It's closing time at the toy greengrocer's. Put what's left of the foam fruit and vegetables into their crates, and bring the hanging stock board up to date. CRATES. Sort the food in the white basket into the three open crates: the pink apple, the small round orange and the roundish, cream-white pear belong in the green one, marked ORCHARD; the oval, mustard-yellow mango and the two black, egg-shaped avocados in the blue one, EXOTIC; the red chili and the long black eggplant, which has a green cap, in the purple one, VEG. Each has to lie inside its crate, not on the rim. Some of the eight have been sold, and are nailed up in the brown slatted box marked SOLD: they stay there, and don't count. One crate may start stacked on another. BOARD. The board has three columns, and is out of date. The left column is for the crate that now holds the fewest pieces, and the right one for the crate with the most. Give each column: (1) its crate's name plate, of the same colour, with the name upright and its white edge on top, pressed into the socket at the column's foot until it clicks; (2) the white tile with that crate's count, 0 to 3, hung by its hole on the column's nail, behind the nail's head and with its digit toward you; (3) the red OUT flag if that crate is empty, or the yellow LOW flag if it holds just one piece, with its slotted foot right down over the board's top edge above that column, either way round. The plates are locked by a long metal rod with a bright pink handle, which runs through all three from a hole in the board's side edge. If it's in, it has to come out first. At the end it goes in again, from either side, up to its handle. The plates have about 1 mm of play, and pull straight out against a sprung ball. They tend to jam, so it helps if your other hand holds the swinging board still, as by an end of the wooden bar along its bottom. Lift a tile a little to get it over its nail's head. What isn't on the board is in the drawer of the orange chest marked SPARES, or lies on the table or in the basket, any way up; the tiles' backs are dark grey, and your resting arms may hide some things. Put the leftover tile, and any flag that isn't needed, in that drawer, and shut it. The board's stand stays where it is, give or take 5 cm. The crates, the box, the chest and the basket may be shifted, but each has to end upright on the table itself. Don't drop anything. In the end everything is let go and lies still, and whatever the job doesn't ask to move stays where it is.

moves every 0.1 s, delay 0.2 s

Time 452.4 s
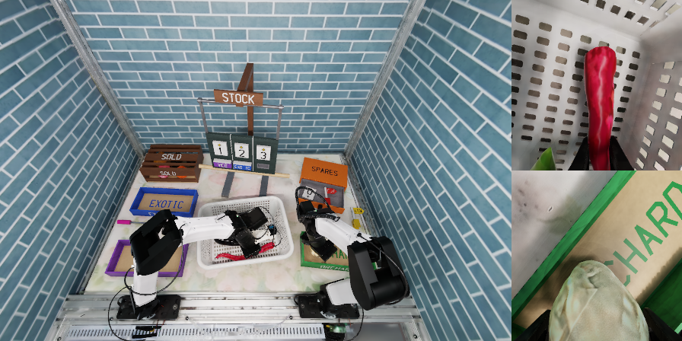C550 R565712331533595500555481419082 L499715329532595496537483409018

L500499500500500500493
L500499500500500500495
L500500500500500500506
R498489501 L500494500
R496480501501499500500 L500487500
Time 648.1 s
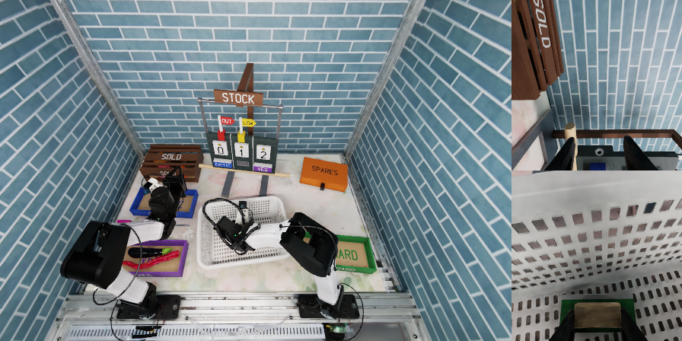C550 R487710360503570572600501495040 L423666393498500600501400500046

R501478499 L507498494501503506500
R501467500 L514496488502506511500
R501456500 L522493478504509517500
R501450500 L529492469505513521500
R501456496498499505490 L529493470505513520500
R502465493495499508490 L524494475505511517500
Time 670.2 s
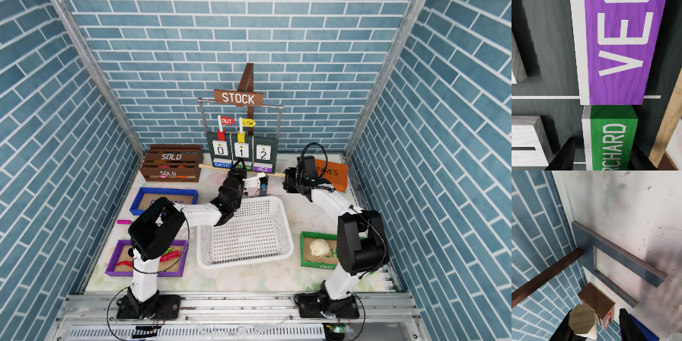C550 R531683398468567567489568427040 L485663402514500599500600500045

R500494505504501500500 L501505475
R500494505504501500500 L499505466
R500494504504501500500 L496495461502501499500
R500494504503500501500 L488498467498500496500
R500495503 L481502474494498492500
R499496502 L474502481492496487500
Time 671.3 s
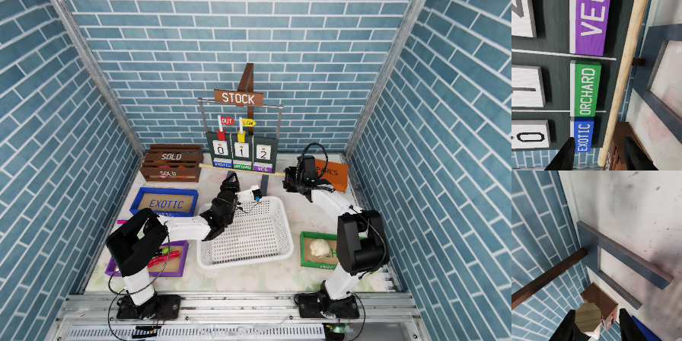C550 R531682399468565569488570430040 L477669386513512598512598486046

L453514490485487479500
L456517489485487478500
R504492492 L457520488485486479500
R508485484 L458520488485486479500
R511479476 L459519487486485479500
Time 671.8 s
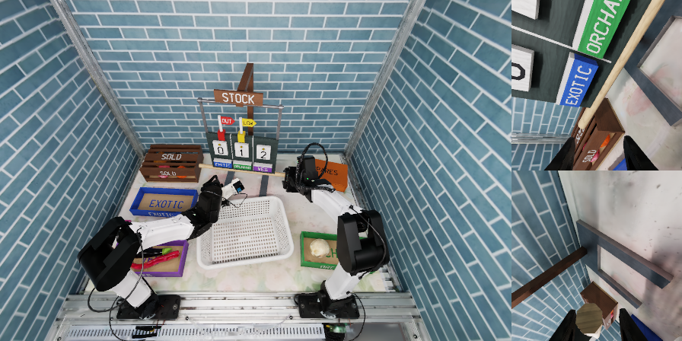C550 R531681399467564569488570429040 L459671385501526596541588476046

R513480471 L460518487487485479500
R503488474501500495500 L466517487489486483500
R493496477503499492500 L472516487490489486500
R485500480506499489500 L478514488492490489500
R481498483508499488500 L479511489493491490500
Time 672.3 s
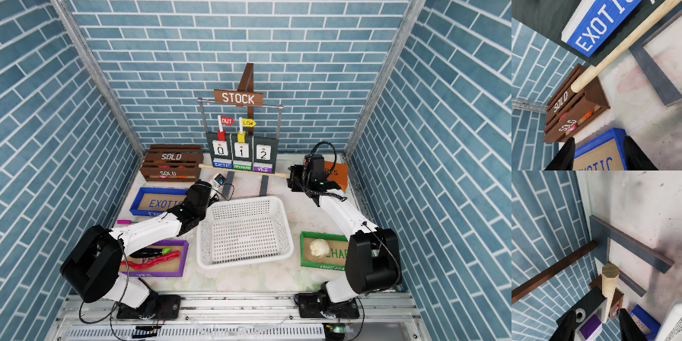C550 R534670393467560573487574434040 L445675383492540591566571475046

R476494487512499488500 L477509490494490489500
R471491491515498488500 L475508490494488488500
R466492492516498489500 L474506490494488488500
R464493494517499490500 L476506490494487488500
R464493496517500491500 L477505491495487488500
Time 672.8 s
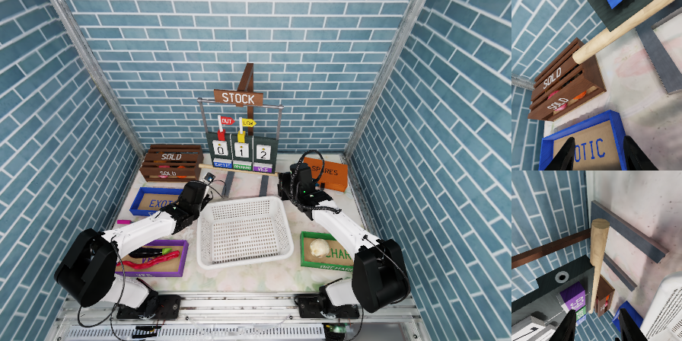C550 R522668385469555577500581442040 L437679380486549586578559479046

R464492498518501492500 L478503491496487488500
R476494502514502494500 L484499494498491491500
R476499503513504494500 L484496494498490491500
R472503501512504495500 L484496495498489491500
R463503498513504495500 L480498494498487490500
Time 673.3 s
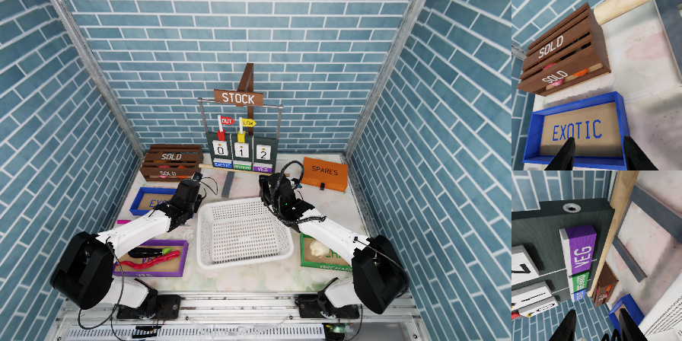C550 R506664381467542584509590458040 L429683378479558579588547489046

R472504499510503495500 L484498494498490493500
R475502500511505497500 L484499493498490493500
R473499500513506498500 L484498493498489492500
R464498497514506499500 L480499494498487491500
R471499497511505499500 L484498495498490493500
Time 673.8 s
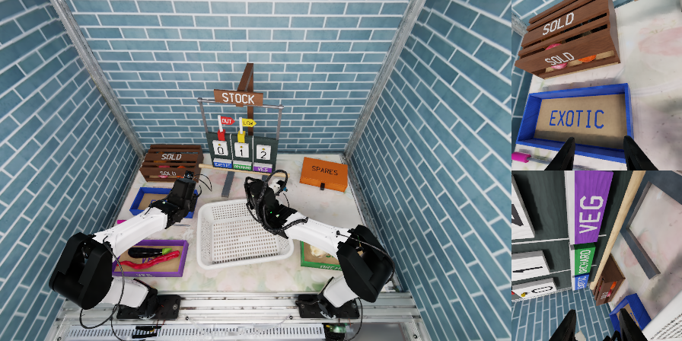C550 R492664379468533589512595470040 L423685376475563573593537500046

R473494498511507501500 L485499494498490493500
R470488499513508504500 L485500493498489493500
R462488497514509505500 L481501492497487492500
R471493496511507504500 L485500493498490494500
R473496496510507504500 L486501493497490494500
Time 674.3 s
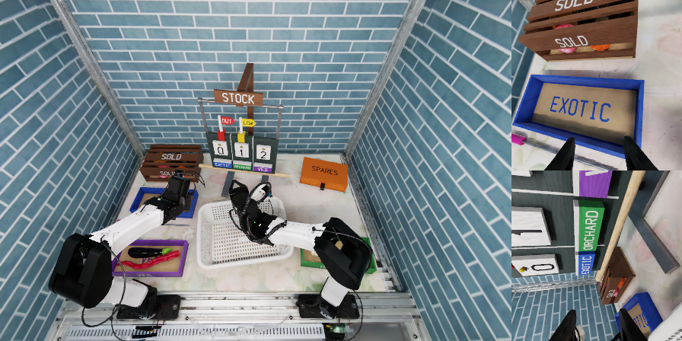C550 R478665376470521593511598481040 L417686375471568567595528514046

R472496495509507505500 L486503492497489494500
R463499493509507506500 L483503492496487493500
R467503490507505505500 L485504493497489495500
R471505491506505504500 L482507491495486493500
R473505493506505505500 L478509489494483492500
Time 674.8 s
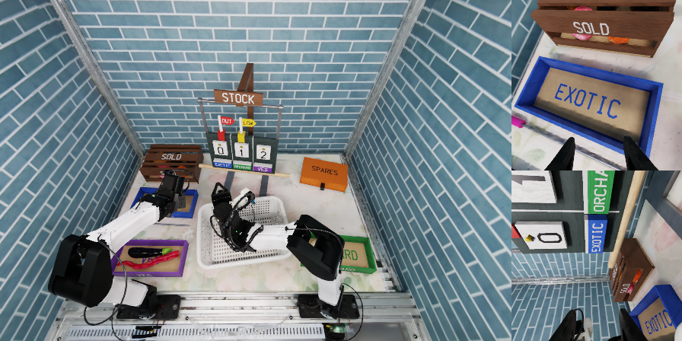C550 R464664372472509596503600492040 L411686373467572562594519528046

R480504496504505503500 L473510488494478490500
R488506496503503501500 L472511486494477490500
R497505498501503499500 L474512484494476489500
R500505500501503498500 L474512483494476489500
R499508500500503497500 L475511483494475490500
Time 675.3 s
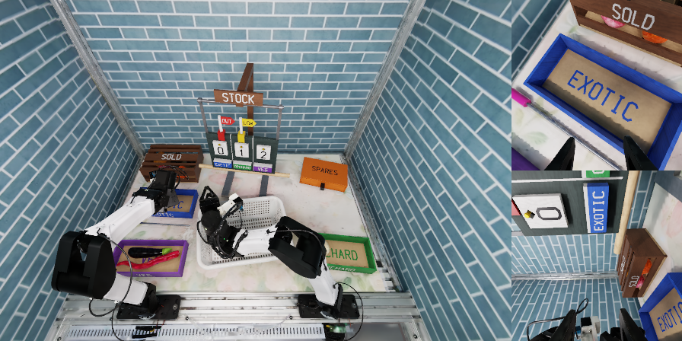C550 R456664370474502596497600497040 L403689371462578550586509550046

R498508500500502497500 L475511483494475490500
R497508500 L476511483494475491500
R497507499 L476512482494475491500
R498504499 L477511481494475491500
L477512481494475491500
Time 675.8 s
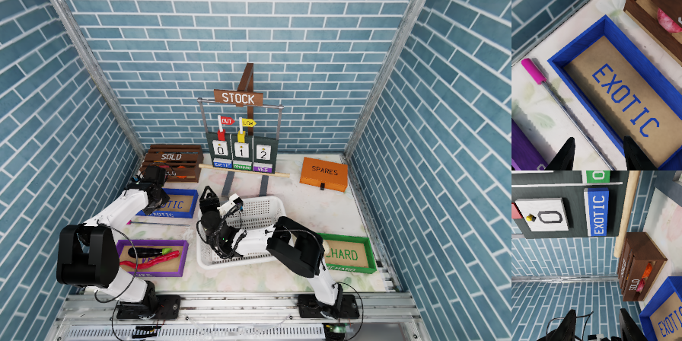C550 R456665370476502597498600498040 L393691368459584535566500575046

L477512481494474491500
L477512481494474492500
L478513481494474492500
L478514482495475492500
L479517482494478493500
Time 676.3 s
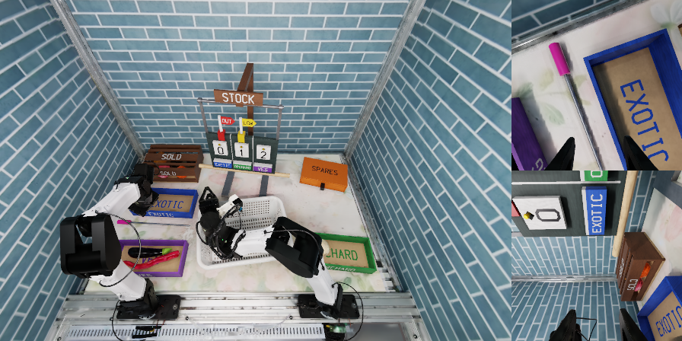C550 R456666370476502597499600498040 L383695365460589520536495593046

L481518482494482495500
L485517483493486496500
L490514484494490497500
L493512487494495498500
L496512489495498498500
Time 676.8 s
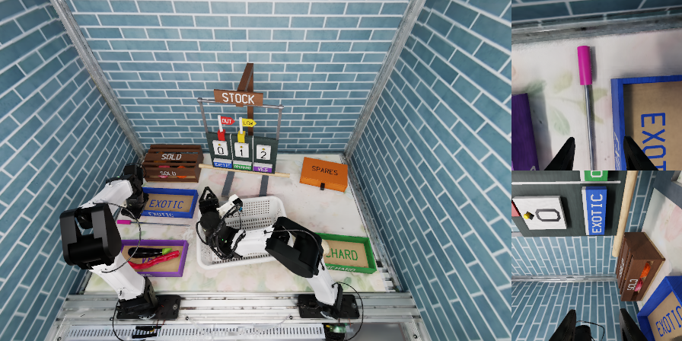C550 R456666370476502597499600498040 L374700362462592508510495599046

L497513490495500499500
L498514491495501499500
L498515489494501499500
L498517487494501499500
L499516486493501499500
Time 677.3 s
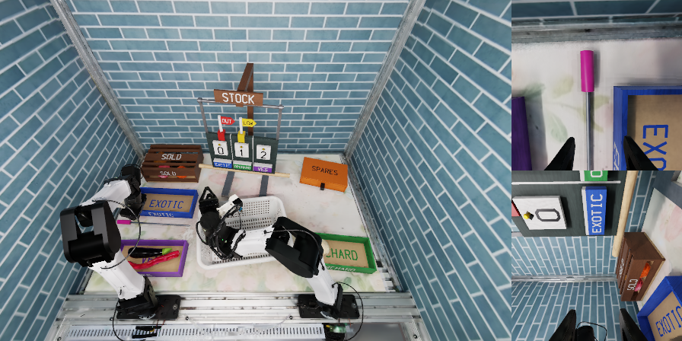C550 R456666370476502597499600498040 L372702363463593508505494600046

L500514485493502499500
L502512485493502499500
L502511485493502499500
L502511484492502499500
L502511484492502499500
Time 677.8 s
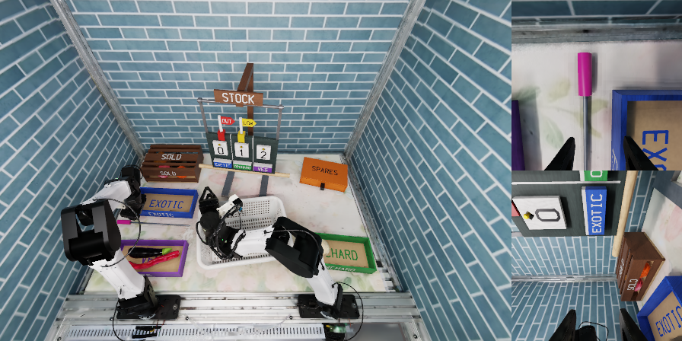C550 R456666370476502597499600498040 L371704363463592508504493600046

L502509486493502499500
L501506488494502499500
L501502492496501500500
L500501496
L500500498
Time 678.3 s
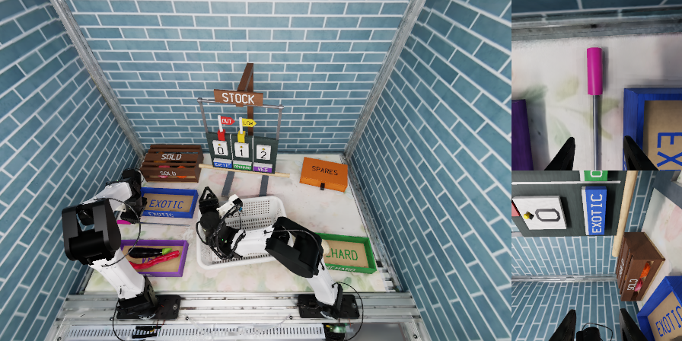C550 R456666370476502597499600498040 L372706360464593504506498600046

hold
hold
hold
hold
L496508501501500501478
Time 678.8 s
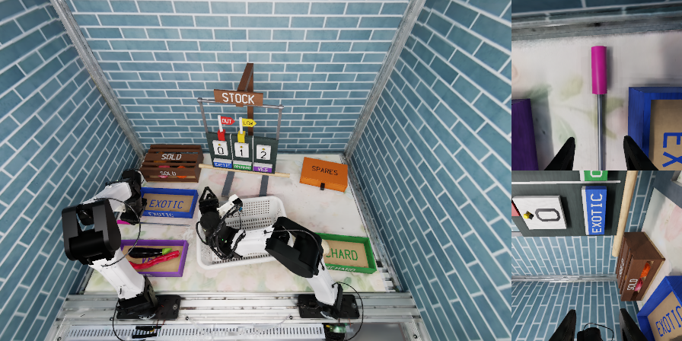C550 R455666370476502597499600498040 L372706359464593502506500600046

L494514502500500501478
L492518502501501501488
L492512504
L492508506503500501500
L492506508503500501500
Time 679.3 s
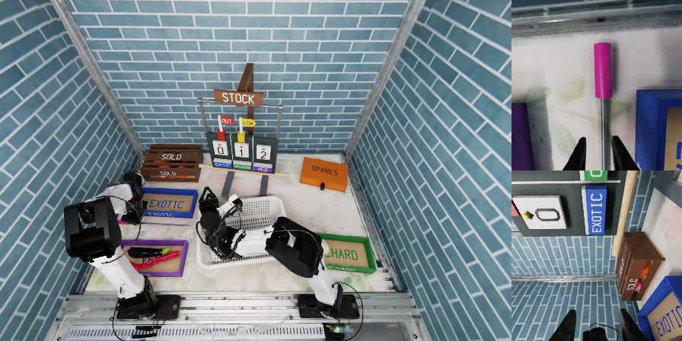C550 R455666370476502597499600498040 L371711358465594500506502600025

L493508507
L494506506
L495505505
L495506505
L495508504
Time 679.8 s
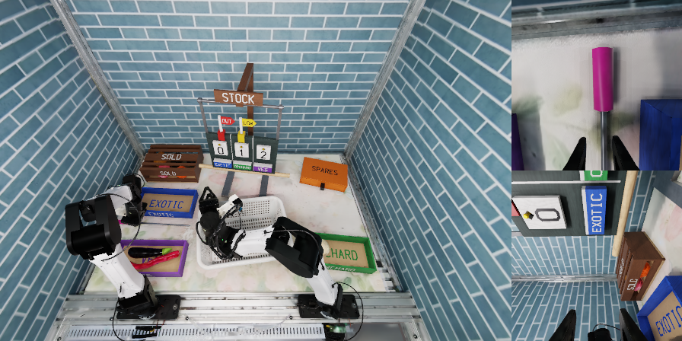C550 R455666370476502597499600498040 L369714359464593501507502600025

L495508504
L496505504
L497501505
L497500504
L498500504
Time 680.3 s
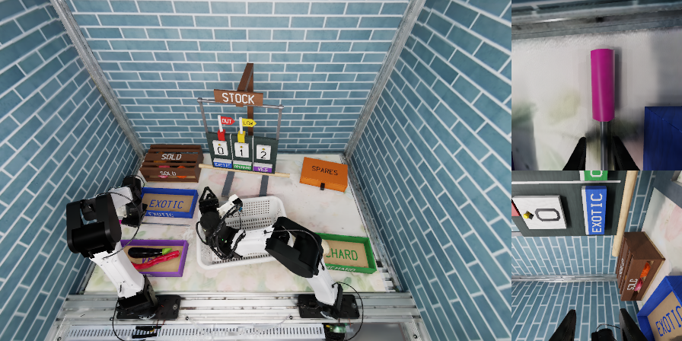C550 R455666370476502597499600498040 L369716359464593501507502600025

L498500503
hold
hold
hold
hold
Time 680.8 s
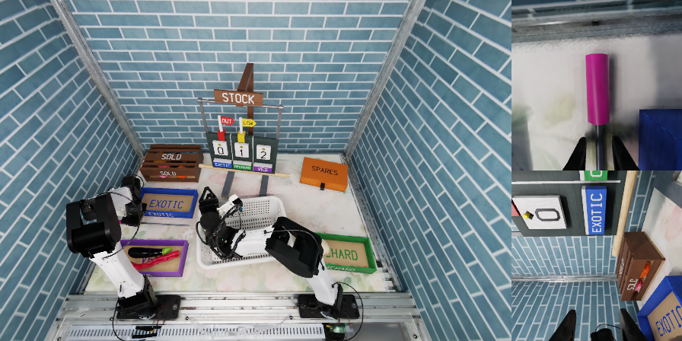C550 R455666370476502597499600498040 L368716360464593503507500600025

hold
L501500500500500500475
L501500500500500500475
L501500500500500500491
hold
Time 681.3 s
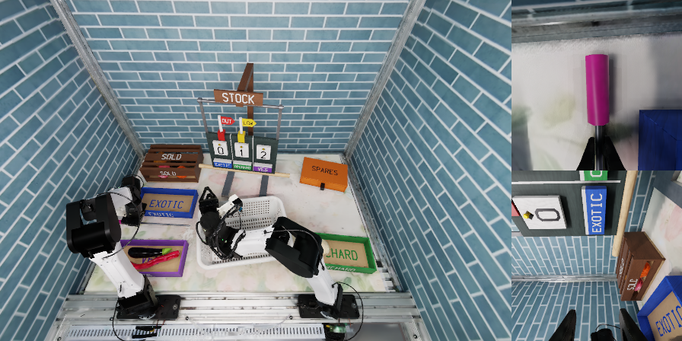C550 R455666370476502597499600498040 L368716360464593503507500600007

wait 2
L510500498
L517500496
L521500494
L520500494
L519500494
L516500493
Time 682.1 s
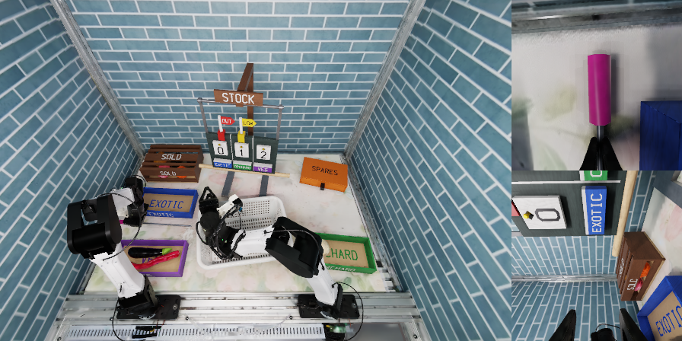C550 R455666370476502597499600498040 L370716359463593503507499600006

L517500493
L516500493
L516499493
L516499493
L515499492
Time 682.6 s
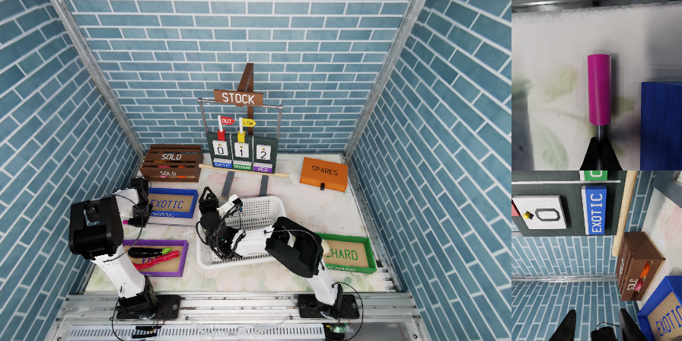C550 R455666370476502597499600498040 L375716359462593504507498600006

L512500493
L510499493
L508499494
L507499494
L507499494
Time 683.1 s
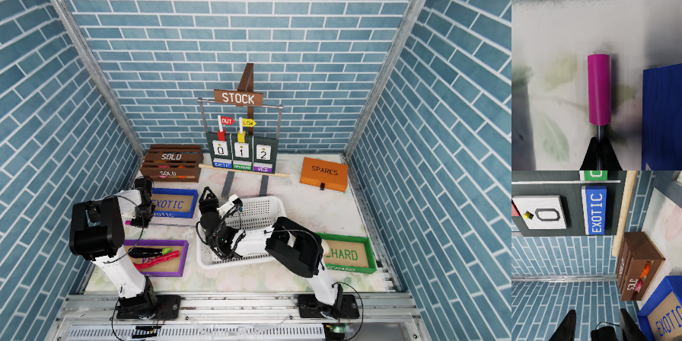C550 R455666370476502597499600498040 L377716358462593504506498600006

L507499494
L506500494
L504499496
L502499497
hold
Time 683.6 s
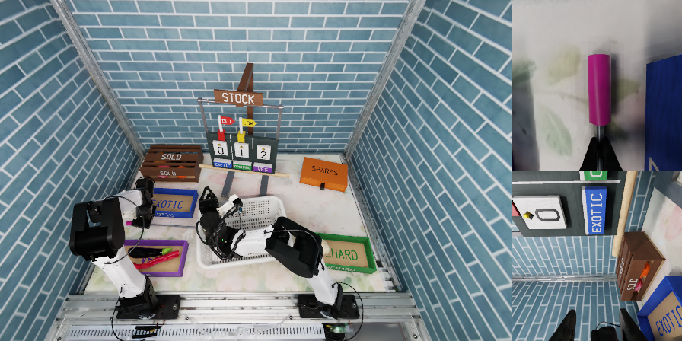C550 R455666370476502597499600498040 L378716358462593503506499600005

hold
hold
hold
L500500502
L499500502
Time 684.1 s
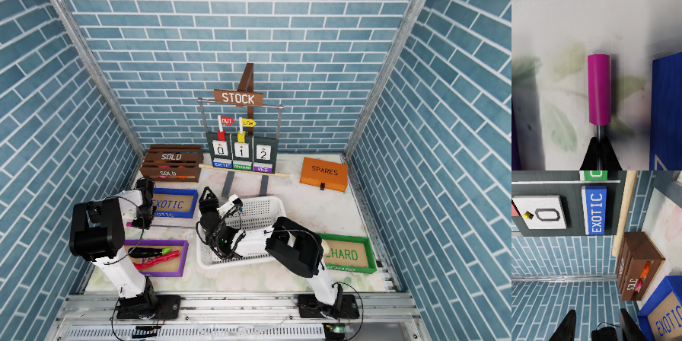C550 R455666370476502597499600498040 L379716356463593502506500600005

L499500502
L499500502
L500500502
L500500502
L500500502501501499532
L499500502501501500532
L499499502501501500522
L498498502
L498497503
L498497503
L487497502
L478496502
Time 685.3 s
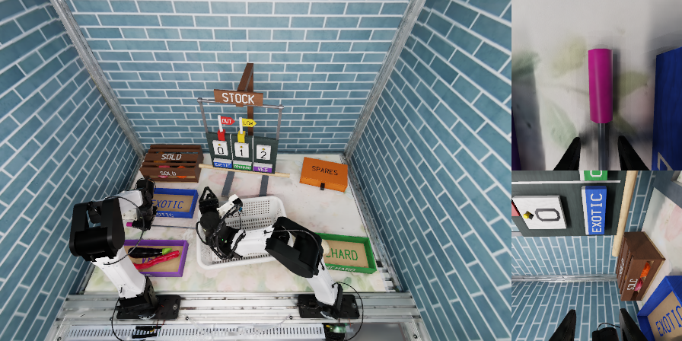C550 R455666370476502597499600498040 L380717356465594502507500600036

L473496502
L478496503
L483496506
L485497508502500501500
L484497509
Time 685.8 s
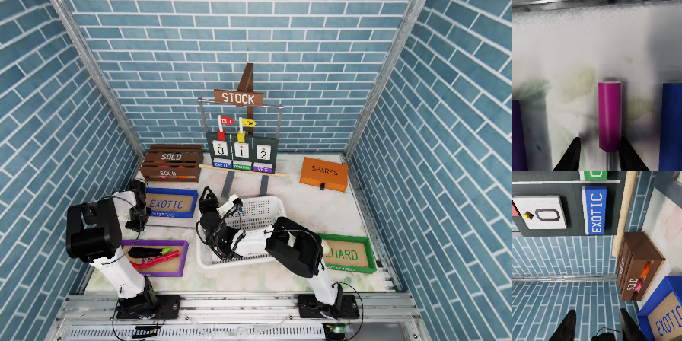C550 R455666370476502597499600498040 L373717355464593501506501600036

L487498509
L488499508
L489501507
L487501506
L486502507
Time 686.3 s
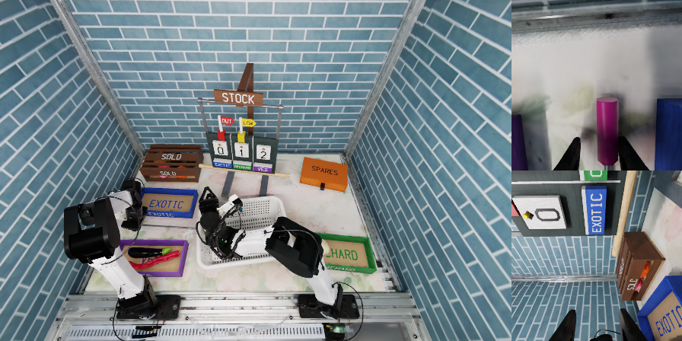C550 R455666370476502597499600498040 L370716355464593502506500600036

L488502507
L492503507
L495503506
L496503506
L496503506
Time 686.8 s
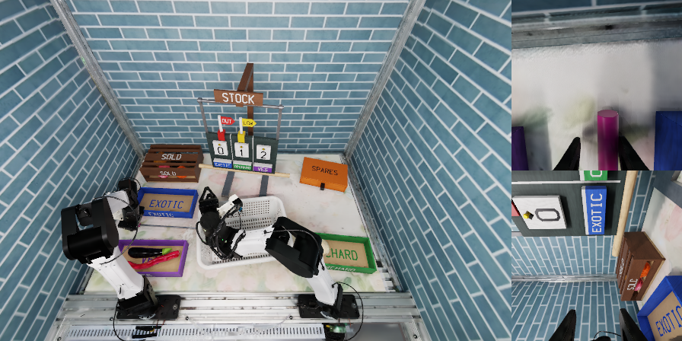C550 R455666370476502597499600498040 L367715355463593503506500600036

L495503506
L496503505
L497502503
hold
hold
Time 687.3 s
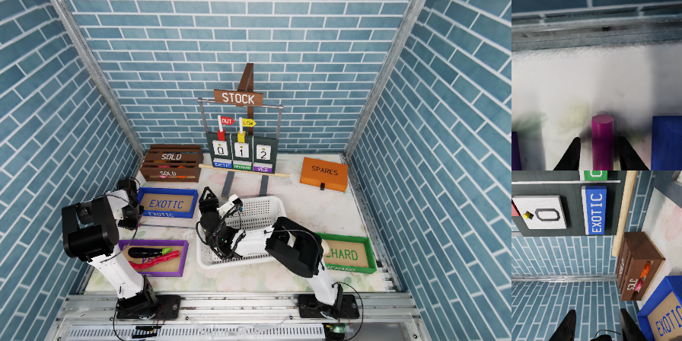C550 R455666370476502597499600498040 L366716357464593503506499600036

hold
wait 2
L500500500499500500464
L500500500499500500464
L500500499499500500484
L501500498499500500484
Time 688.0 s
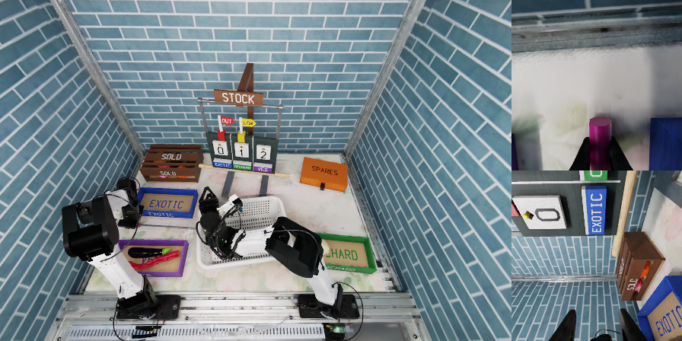C550 R455666370476502597499600498040 L366716357464593503506499600017

L501500498499500500484
L501495498
L501490498
L501477498
L500465500
L500451501503500501490
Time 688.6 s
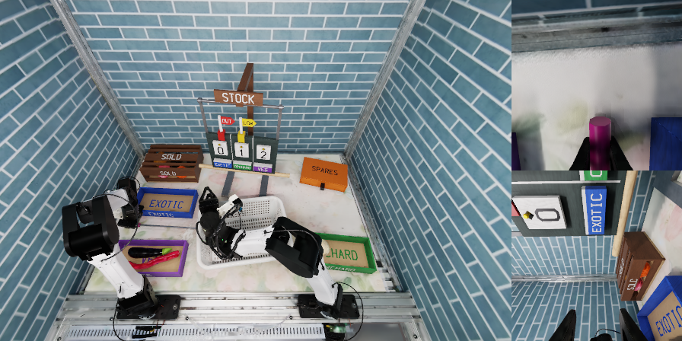C550 R455666370476502597499600498040 L366716357464593502506501600017

L501441501506500501490
L502438500510501500490
L503440500514501499490
L503443502518502498490
L503443507522502498490
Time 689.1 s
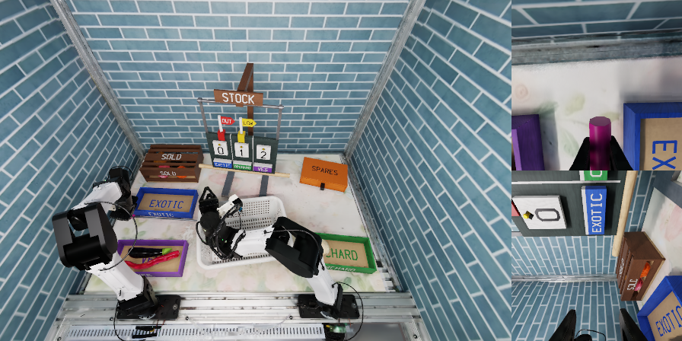C550 R455666370476502597499600498040 L365699359463593508506494600017

L504444517526503498490
L504444525528503498490
L506448537530504498490
L506450546533504498490
L506455553534504498490
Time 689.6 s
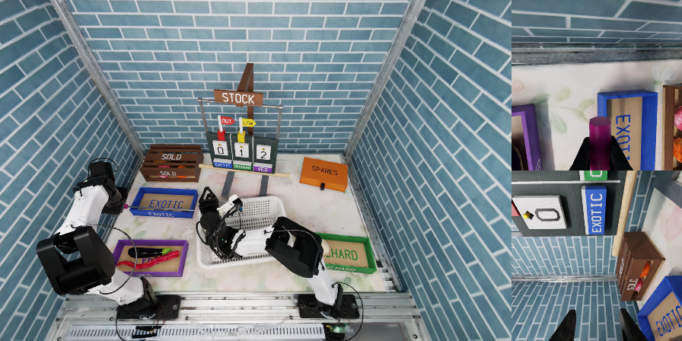C550 R455666370476502597499600498040 L366681361466589530507470595017

L506457557536503498490
L505463546530502499490
L505467547531502499490
L508473550531502499490
L510477555534503498490
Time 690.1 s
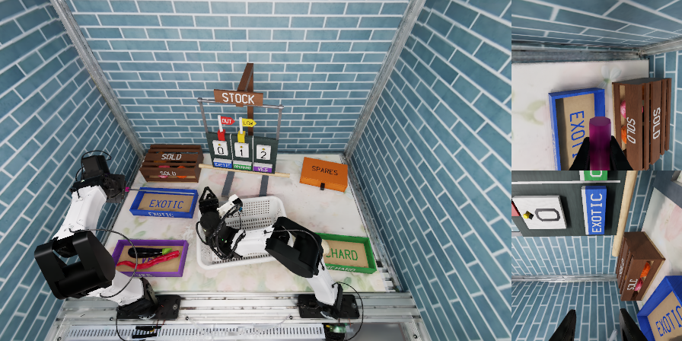C550 R455666370476502597499600498040 L366672375470577555507444582017

L510477559536503498490
L509478559538503497490
L509475559539503498490
L510471558541503498490
L510467556542503498490
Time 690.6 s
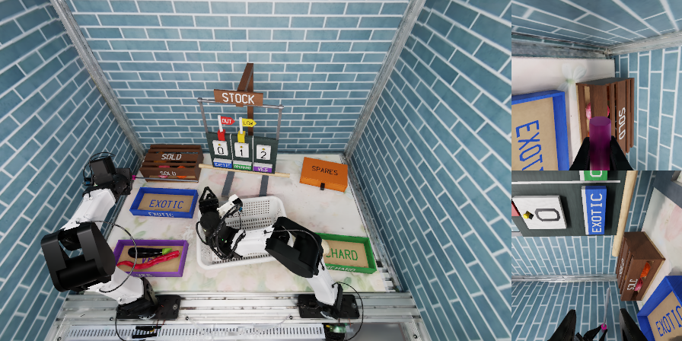C550 R455666370476502597499600498040 L368673390472560575505423564017

L510464552543503498490
L510462548544504498490
L511460543542504499490
L512458537539504500490
L512456525533503501490
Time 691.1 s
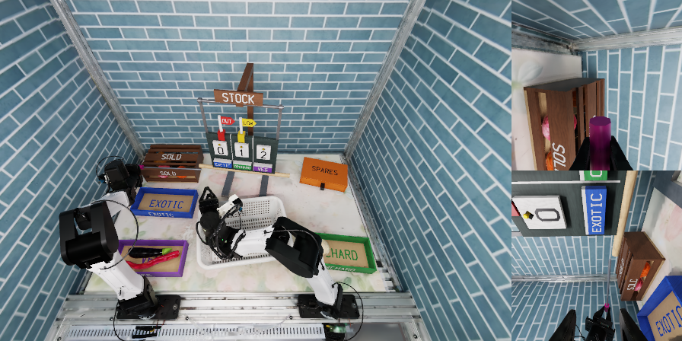C550 R455666370476502597499600498040 L369677408474534590501407536017

L512453521529503501490
L511451518525503502490
L510454518523503502490
L509457514520503502490
L511459509517502502490
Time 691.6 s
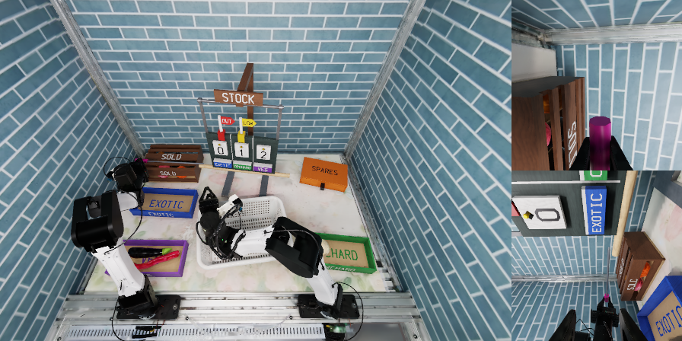C550 R455666370476502597499600498040 L371677417476516596499401516017

L513461505515502502490
L516462504515502503490
L516462503514502503490
L514463501514501502490
L511465500513501502490
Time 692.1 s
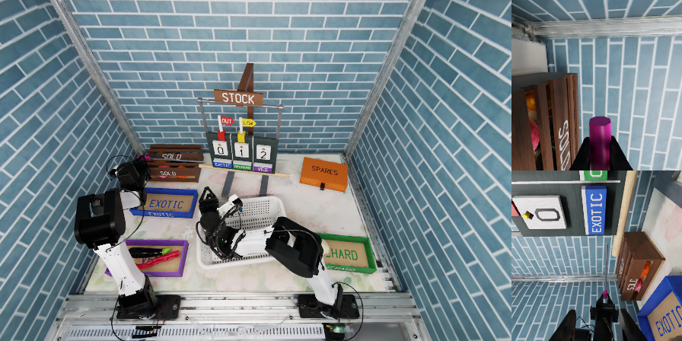C550 R455666370476502597499600498040 L373676420477512597499401512017

L508465499513500502490
L507465499513500502490
L506465499513501502490
L507465499513501502490
L507465499513501502490
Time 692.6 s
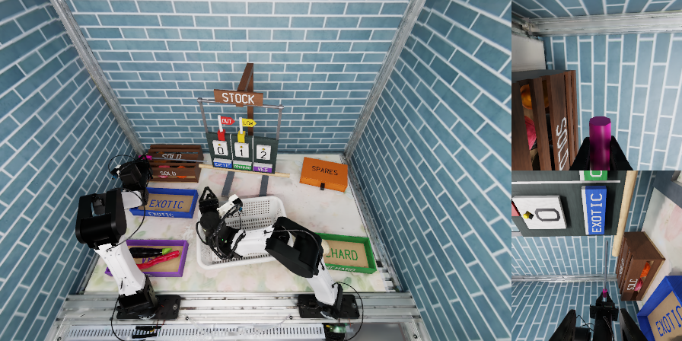C550 R455666370476502597499600498040 L375675420477512597499401512017

L507467499512501502490
L505471498511501502490
L502476498509500502490
L500483498506500501490
L499492499503500501490
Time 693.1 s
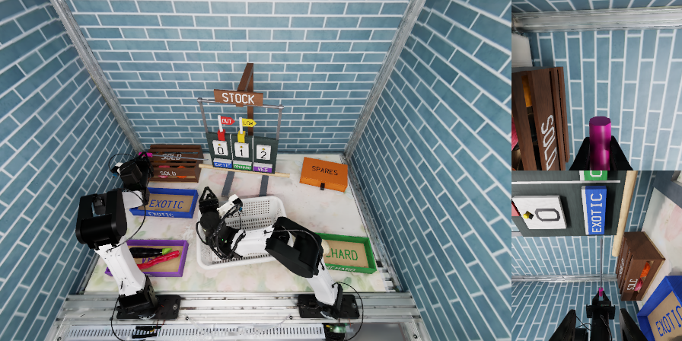C550 R455666370476502597499600498040 L376670420478504597500400505017

hold
L499502500
L499504500
L499504500
L499504500
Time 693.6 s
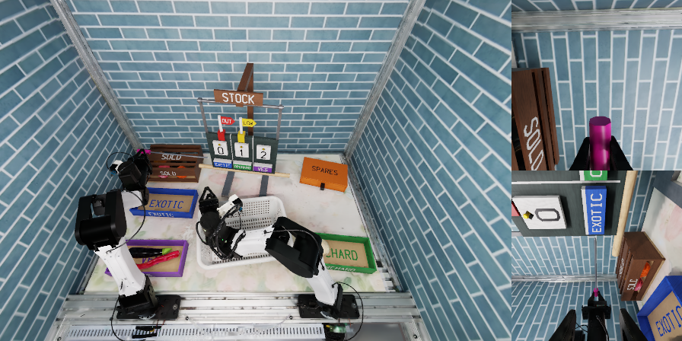C550 R455666370476502597499600498040 L376666420478499598501400500017

L500504500
L500503500
L500503500
L500503500
L500503500
L505502501
L509500501
L510500501
L511500500
L509499499
L508498499
L508497499
L509497499
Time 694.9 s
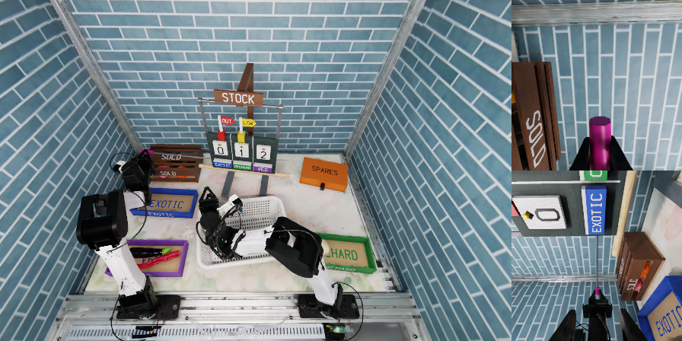C550 R455666370476502597499600498040 L380667420478500598501400500017

L510497498
L510497499
L510497500
L510497501500503500490
L510497501500504501490
